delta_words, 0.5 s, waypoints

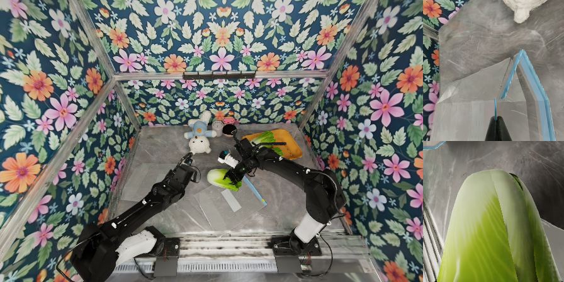R 66 751 389, -61 79 -6, 46 41 79, 68. L -182 741 409, -23 62 75, 80 56 -21, 1. Camera 890, -1 77 64, 100 1 0

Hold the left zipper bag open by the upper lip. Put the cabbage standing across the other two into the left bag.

R left 62 down 5 near 35 tipnear 5 ccw 8 tipleft 8 close 5 L right 0 tipaway 0 close 1
